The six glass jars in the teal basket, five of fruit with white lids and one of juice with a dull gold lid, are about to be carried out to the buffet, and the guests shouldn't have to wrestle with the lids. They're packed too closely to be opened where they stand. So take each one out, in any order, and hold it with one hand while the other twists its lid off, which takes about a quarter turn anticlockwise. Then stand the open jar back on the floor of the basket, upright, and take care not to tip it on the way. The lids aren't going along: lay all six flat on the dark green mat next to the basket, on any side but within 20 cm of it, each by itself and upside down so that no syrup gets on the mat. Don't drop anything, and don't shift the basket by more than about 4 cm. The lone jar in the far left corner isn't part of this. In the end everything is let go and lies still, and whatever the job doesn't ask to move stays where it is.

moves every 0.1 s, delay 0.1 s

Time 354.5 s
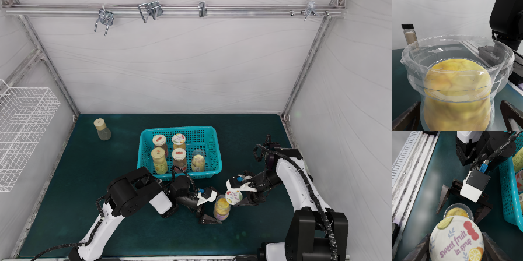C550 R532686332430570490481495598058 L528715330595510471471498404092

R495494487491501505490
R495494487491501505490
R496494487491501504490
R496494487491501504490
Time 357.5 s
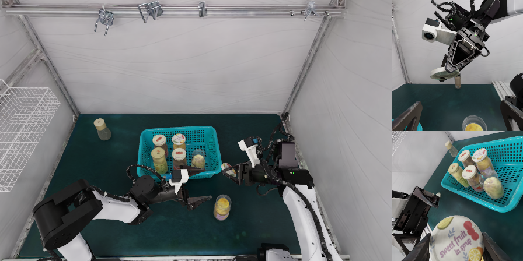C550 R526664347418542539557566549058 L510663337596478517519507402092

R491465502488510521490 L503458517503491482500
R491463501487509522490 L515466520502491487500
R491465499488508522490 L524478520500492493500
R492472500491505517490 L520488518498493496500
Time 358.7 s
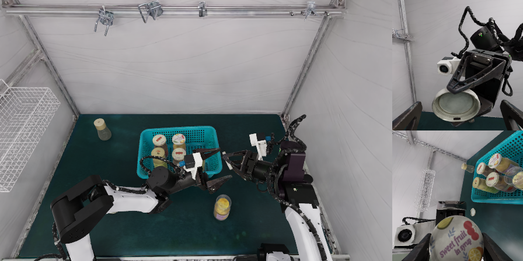C550 R523649345414522546534592519058 L524647343590462522527510404092

R497490499504499501490 L507503509498497500500
R499492501505500500490 L506502508498497500500
R500492502505501499490 L506502508498497500500
R500493502505501499490 L505504508498498500500
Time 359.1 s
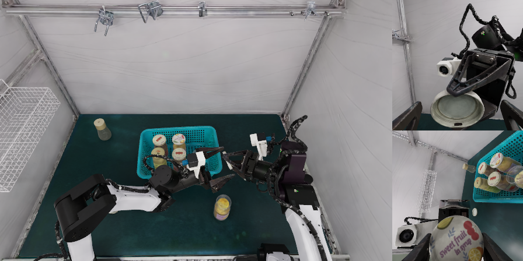C550 R523648345414521546533593518058 L526646344590462521527510404092

R500493502505501499490 L504506507499498501500
R500494502505501499490 L502508507
R500494503505501499490 L501507507
R500495503505501499490 L501506507
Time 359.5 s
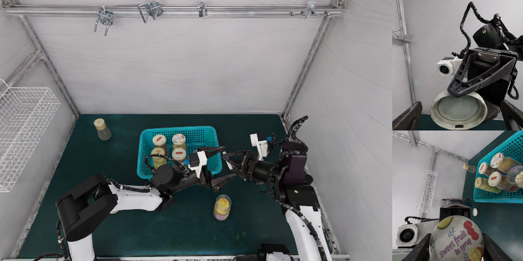C550 R523648345414521546532593518058 L526647344590462521527510404092

R499495503505501499490 L501506507498498501500
R499495504505501499490 L501506507498498501500
R500494504505501499490 L501506507498498501500
R500494504505501498490 L501506507498498501500
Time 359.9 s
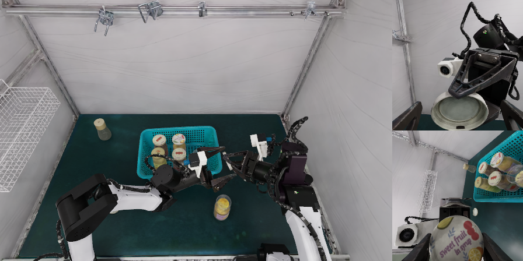C550 R523648344414521546532593518058 L526647344590462521527510404092

R500494504505501498490 L501505507498498501500
R500494504505501498490 L500504507
R500494504505501498490 L500503505
R500494504505501498490 L500501504
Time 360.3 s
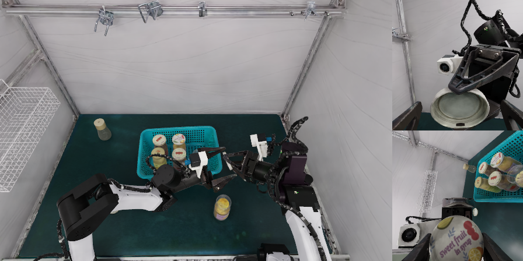C550 R523648344414521546532593518058 L527648344591463521527510404092

R500494504505501498490 L500501503
R500494504505501498490 L500500503
R500493503505500499490 L500500503
R500493503505500499490 L500500503
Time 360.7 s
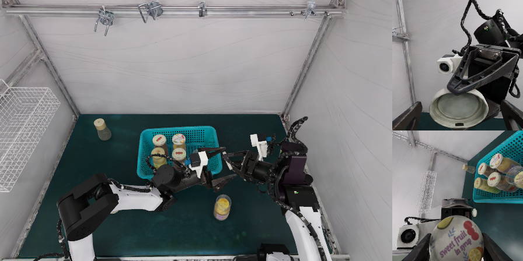C550 R523648345414521547533593518058 L527648344591463521527510404092

R500494502504500499490 L500500503
R500494502504500499490 L499500503
R500494502504500500490 L499500503
R500494502504500500490 L499501503
R500495502503500500490 L500501502
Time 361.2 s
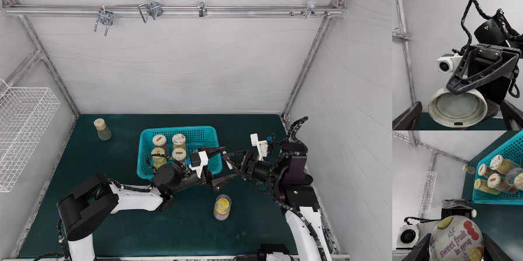C550 R523648345414521548533592520058 L527648344591463521527510404092

R500496501 L500501502
R500496501 L500501502
R500496501 L499500502
R500496501
R500496501
R500496501 L499500502499499499460
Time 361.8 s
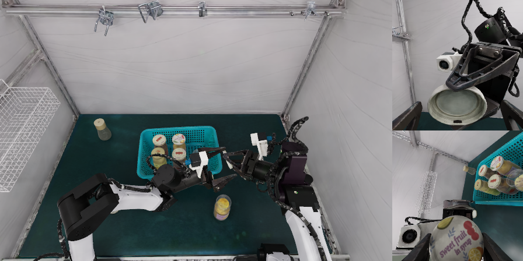C550 R523647345414521548533592520058 L527648345591464522527510404092

R500496501 L499500502499499499460
R500496501 L499500501499499499470
R500497501 L500500499500501500486
R500497501 L500500499500501500486
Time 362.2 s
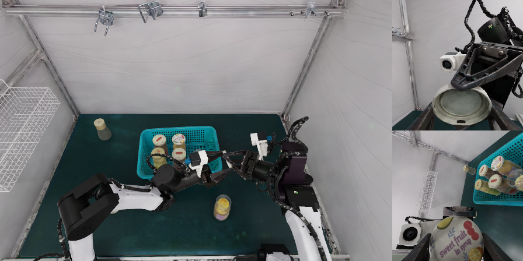C550 R523647345414520547533592521058 L527648346590463523529509405058

R500497501 L500500499500501500486
R500497501502500500518
R500497501502500500518
R500497501502500500515
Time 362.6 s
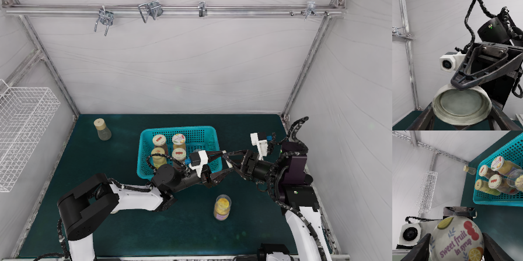C550 R523647345414520548533592522075 L527648346590463524529509405058

hold
hold
hold
R505498500500500498513 L487494493501502497490
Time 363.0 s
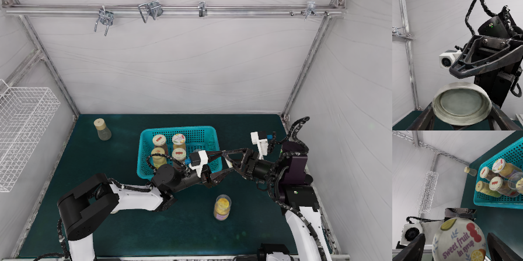C550 R523646346414519548533591523075 L527648346590463524529509405058

R509495501500500496513 L475488486502503494490
R509495501500499496507 L472487484503503494490
R505510497500500492500 L462488489500500495490
R499530494498501488500 L455489493497496495490
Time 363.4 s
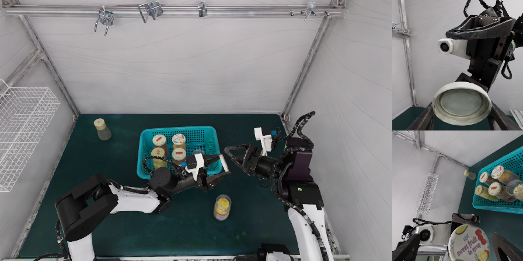C550 R525643347416521550538589527087 L522651343591464522526507404058

R498539494497503485500 L452495496495494496490
R496546492498503480500 L452501500490491499490
R496552490499504476500 L453504503486489502490
R499544492499503480500 L464502504488491502490
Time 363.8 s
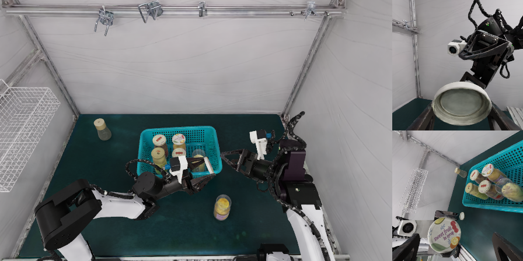C550 R522652345421534551553580529087 L507652342589468532533497406058

R502545491500503479500 L466507507485490504490
R505545491501503477500 L465518509481489508490
R503549486501500473500 L459529510477487511490
R505549484502499472500 L456528510476486512490
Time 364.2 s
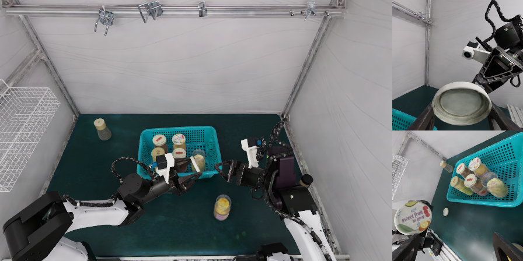C550 R521660342428545553566568532087 L498653344587478543541487410058

R510547485503499471500 L457531510475486512490
R513547485503499470500 L458538510473486514490
R515544485504498470500 L458542509471487515490
R516542485504497470500 L459543508471487515490
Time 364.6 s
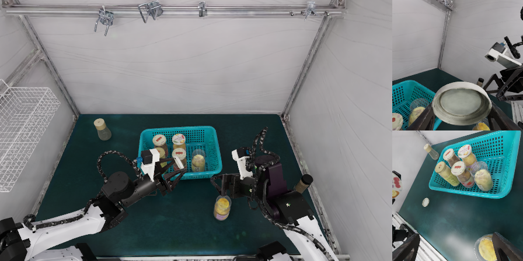C550 R521670337441560554581543540087 L484658347581498559556471422058

R519541486505497470500 L459542506470487515490
R521538486505496471500 L460537504471488515490
R522536487505496471500 L460528501473489513490
R523535488506495471500 L460524498475491512490
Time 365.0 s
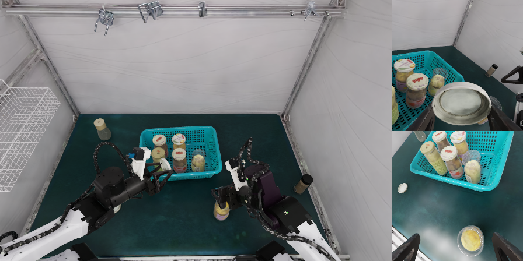C550 R524677333453567557586519548087 L472666350571525565569461439058

R516534492507495475500 L460525496475491511490
R511535497507495479500 L460525495475491511490
R505540504505498486500 L462525495476492511490
R500543511504500492500 L463524495478493512490
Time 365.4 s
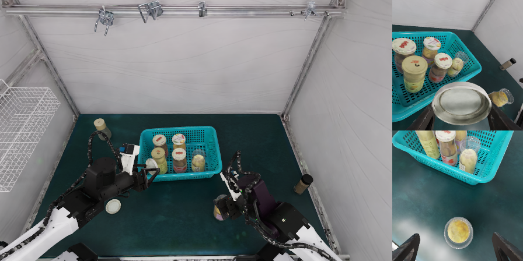C550 R526685332461572558584501555087 L460671351561544566579457456058

R499535512503501496500 L473521493483496510490
R499530508501501498500 L472522494482496510490
R500524505500501499500 L469522494481495509490
R500518500499501500500 L462522498480493510490
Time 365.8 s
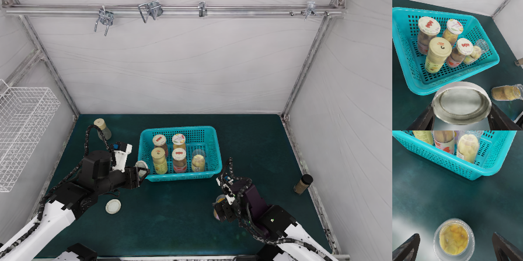C550 R525694334463572559584498554087 L450676352551561561586457471058

R499515496497500501500 L462524498480492510490
R500510496 L463529497480492511490
R501510496 L463531497480492511490
R502510496 L471525496485494510490
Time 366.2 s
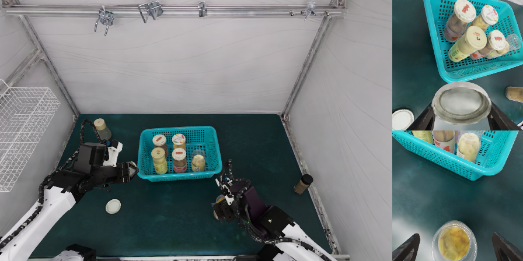C550 R525696334463572559584498554087 L437685354536578551592462492058

R502510495 L471526498486493510490
R502510495 L472529500485493510490
R502510495 L474525501487493509490
R502511496 L476529503487492509490
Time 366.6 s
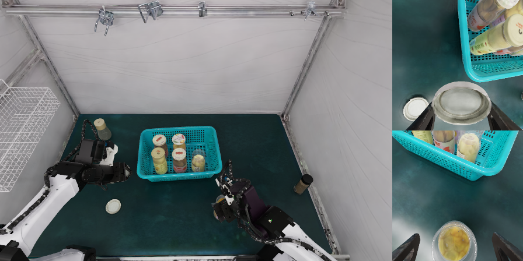C550 R525695334463572559584498554087 L430693356526587541595469505058

R502511496497501500500 L478532504487491508490
R501511495497501500500 L479530505488490507490
R502511495497501500500 L479534507488489507490
R503511496497501500500 L479533510490489508490
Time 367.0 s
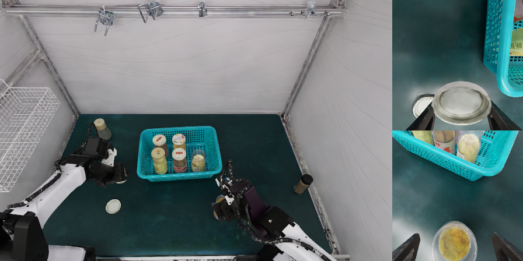C550 R524695334463572559584499554087 L426703357519593531596476515058

R503511496497501500500 L481530511491490507490
R502511496 L484533508489490508490
R502511495 L488532504488490508490
R502511495 L490530502487491508490
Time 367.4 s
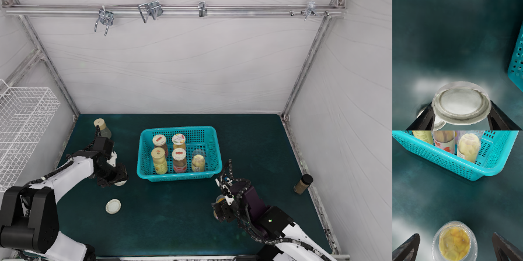C550 R524695334463572559584499554087 L422714361510597521595484526058

R502510496497501500500 L494526496487492507490
R502510496497501500500 L497521493488493507490
R502510496497501500500 L499517488488494506490
R502510496497501500500 L498515486488495505490
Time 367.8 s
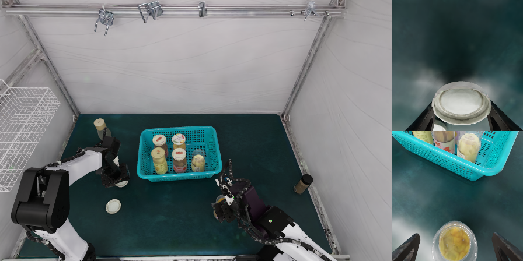C550 R524696334463572559584499554087 L422721363505599512594491534058

R503510496497501500500 L497513484488496505490
R502509496 L496511483489497505490
R501506497 L498510484490498505490
R500503498 L499510485490499504490
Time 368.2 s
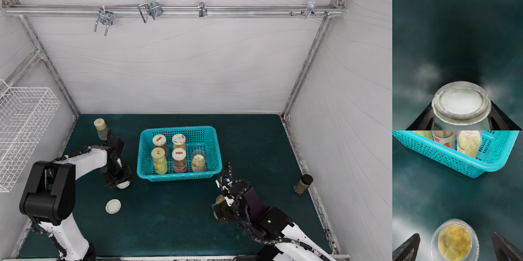C550 R525697334464573558584499554087 L422724362503600507593495537058

R501503498 L499510485490500504490
R501503498 L498507485491501503490
R501503498 L497504484492503503490
R501503498 L497502484493503503490
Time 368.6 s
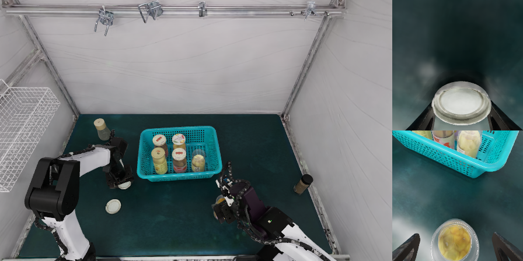C550 R525697334464573558584499554087 L423726363503600504593496537058

R501503498 L497502484494502503490
R501503498 L497503484494502503490
R500503498 L496503484493502503490
R501503498 L496503483493502503490
R501504498 L496503483493502503490
R501503499 L496503484493502503490
R501503498 L496503484493502503490
R500503499 L496503484493502503490
R500503499 L496503484494502503490
R501503499 L496503484494502503490
R501503499 L497503486494501502490
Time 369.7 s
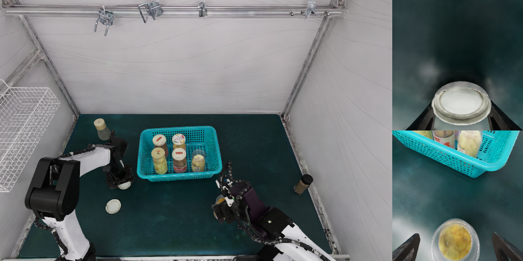C550 R525697334463573558584500554087 L423726362502600504593497536058

R501503499 L497502486494501502490
R501503499 L497502487495501502490
R501503499 L497502488495501502490
R501502499 L497502488495501502490
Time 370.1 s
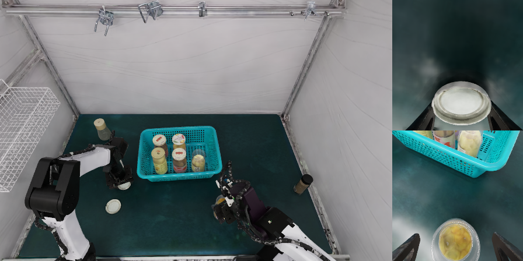C550 R525698333463573558584500554087 L423726362502600503593497536058

R501502499 L497502488495501502490
R501502499 L497502488495501502490
R501502499 L497502489496501502490
R501502499 L497502489496501502490
R501502499 L498502490496501501490
L498502490496501501490
L498502491496501501490
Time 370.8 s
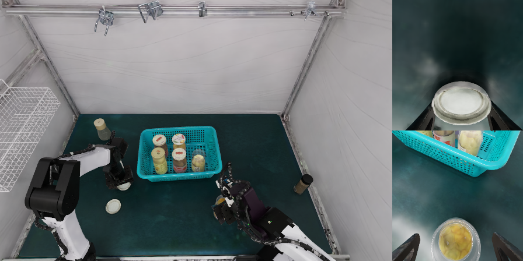C550 R525698333463573557584500554087 L423726361501600502593498536058

L498502491497501501490
L498502492497501501490
L499502492497500501490
R500500500500500500460 L498502492497500501515
R500500500500500500460 L498502492497500501515
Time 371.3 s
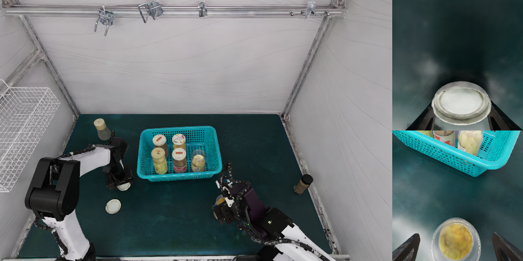C550 R525698333463573557584500554061 L422726361501600501593498536065

R500500500500500500468 L498502492497500501512
R501501500500500500485 L498502492497500501500
R500500500500500500485 L498502492497500501500
R500500500500500500485 L499502492497500501500
